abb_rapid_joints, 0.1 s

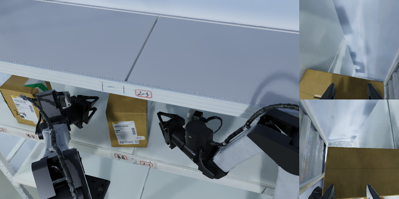R joints 65 102 33 62 15 86, 233 80 152, 64 76 -12, 0 -15 -99, 45. L joints 38 38 12 -6 55 -57, 244 327 149, 89 -34 -31, 25 -20 95, 46. Camera -338 -34 828, 68 19 -71, 26 -97 0
T_ROB_R: MoveAbsJ [64.6,101.9,32.8,61.8,14.6,86.1], vmax, fine, tool0;
T_ROB_R: g_MoveTo 45.2;
T_ROB_L: MoveAbsJ [38.1,37.9,12.0,-6.5,54.9,-57.2], vmax, fine, tool0;
T_ROB_L: g_MoveTo 45.6;

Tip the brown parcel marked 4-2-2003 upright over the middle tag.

T_ROB_R: MoveAbsJ [64.9,96.7,26.1,64.0,13.9,86.5], vmax, fine, tool0;
T_ROB_R: g_MoveTo 86.0;
T_ROB_L: MoveAbsJ [44.7,39.7,15.2,-14.0,62.8,-49.3], vmax, fine, tool0;
T_ROB_L: g_MoveTo 86.5;
